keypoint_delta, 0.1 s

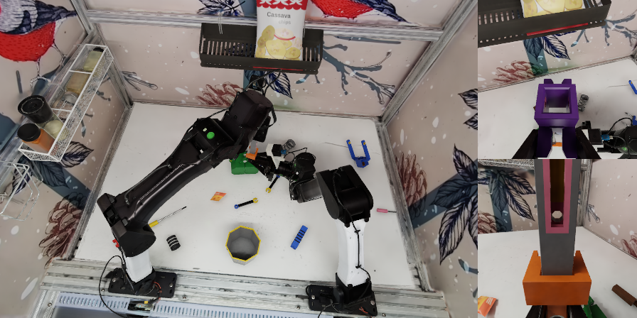R 61 817 510, -94 -2 34, 34 -1 94, 16. L 49 551 482, 27 51 82, 95 2 -32, 30. Camera 935, 1 85 53, 100 -1 0

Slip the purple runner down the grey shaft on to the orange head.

R500500500505500515495500485 L500498500472497510528499490
